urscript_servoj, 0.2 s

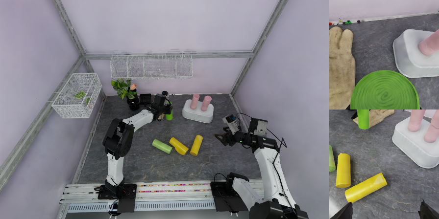R joints -17 52 46 -49 -41 -37, 247 -266 211, 62 50 -61, 58 -81 -8, 72. L joints -30 115 84 -5 4 -16, 489 12 147, 66 -46 -59, -39 -89 25, 44. Camera -118 53 870, 63 -1 -78, -2 -100 0
servoj([-0.3017, 0.9029, 0.8085, -0.8481, -0.7133, -0.6378]) # right
rq_move(56) # right
servoj([-0.5210, 2.0076, 1.4710, -0.0890, 0.0779, -0.2729]) # left
rq_move(132) # left

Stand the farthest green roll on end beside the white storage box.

servoj([-0.3121, 0.8742, 0.8245, -0.8354, -0.7049, -0.6494]) # right
rq_move(57) # right
servoj([-0.5580, 2.2341, 1.6457, 0.2809, -0.0213, -0.0167]) # left
rq_move(255) # left
